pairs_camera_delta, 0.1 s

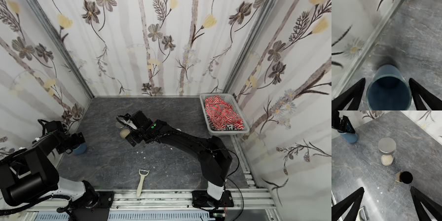R -170 125 712, -54 19 82, 57 -63 52, 95. L -563 207 782, -23 33 92, 83 -43 36, 93. Camera 804, 1 -63 -77

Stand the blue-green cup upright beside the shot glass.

R: position x=+68 y=+33 z=-34 rotation rx=-0.6 ry=+0.9 rz=-0.1 grip=+1 | L: position x=+7 y=+17 z=+9 rotation rx=-2.2 ry=+0.8 rz=-1.4 grip=-12
